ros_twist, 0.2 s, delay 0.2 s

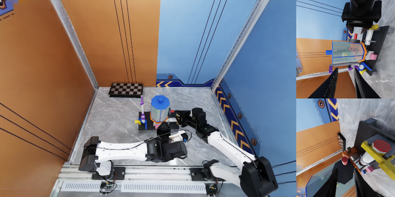R 326 -131 185, 72 53 -45, -53 -1 -85, 36. L 189 -29 275, 94 -12 -31, -32 -11 -94, 37. Camera -131 52 897, 64 1 -77, 1 -100 -1

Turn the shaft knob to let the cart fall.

right_twist: {linear: {x: 0.000, y: 0.000, z: 0.000}, angular: {x: 0.00, y: 0.00, z: 0.00}}
right_gripper: {position: 0.037}
left_twist: {linear: {x: 0.000, y: 0.000, z: 0.000}, angular: {x: 0.00, y: 0.00, z: 0.00}}
left_gripper: {position: 0.036}
